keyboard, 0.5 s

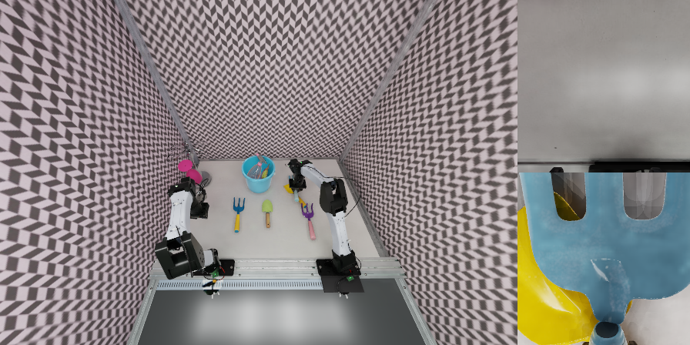R 228 857 543, 1 100 -1, 100 -1 -8, 22. L -305 731 314, 0 100 -2, 100 0 -1, 50. Camera 888, -1 77 64, 100 2 0

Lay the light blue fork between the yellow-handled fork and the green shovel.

R> a8 r11 s62 k1 q1 x22
